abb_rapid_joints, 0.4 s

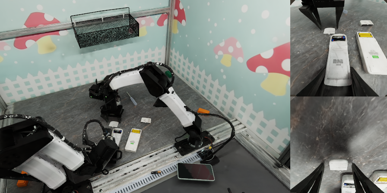R joints 46 132 107 -65 -1 80, 305 13 20, -2 0 -100, -56 -83 1, 65. L joints -80 76 7 26 -36 -29, 141 77 13, 69 -46 -56, -57 -82 -1, 52. Camera -416 156 759, 71 -33 -63, -43 -90 -1
T_ROB_R: MoveAbsJ [45.7,131.7,106.8,-65.2,-0.9,79.6], vmax, fine, tool0;
T_ROB_R: g_MoveTo 65.1;
T_ROB_L: MoveAbsJ [-80.5,76.2,6.6,25.8,-36.3,-28.8], vmax, fine, tool0;
T_ROB_L: g_MoveTo 51.9;

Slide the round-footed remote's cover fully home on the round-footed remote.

T_ROB_R: MoveAbsJ [45.4,131.8,107.8,-66.2,-0.3,80.1], vmax, fine, tool0;
T_ROB_R: g_MoveTo 65.8;
T_ROB_L: g_MoveTo 12.0;
